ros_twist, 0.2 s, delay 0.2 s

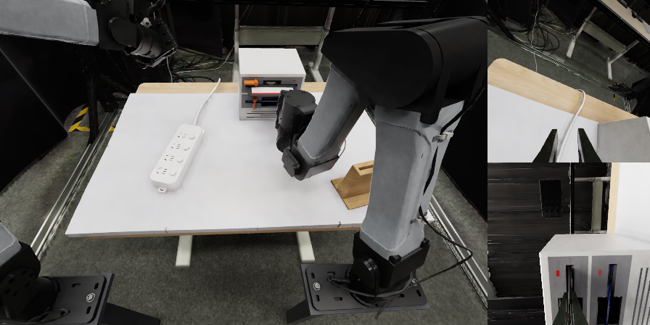R 433 -209 125, 98 -21 -1, -1 1 -100, 3. L 532 121 195, 86 -9 -51, 18 -87 46, 21. Camera -70 -50 465, 63 -5 -78, -5 -100 2

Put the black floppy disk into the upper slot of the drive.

right_twist: {linear: {x: -0.026, y: 0.014, z: 0.003}, angular: {x: 0.00, y: -0.02, z: 0.00}}
right_gripper: {position: 0.022}
left_twist: {linear: {x: -0.061, y: -0.125, z: -0.017}, angular: {x: 0.18, y: -0.24, z: -0.11}}
left_gripper: {position: 0.000}
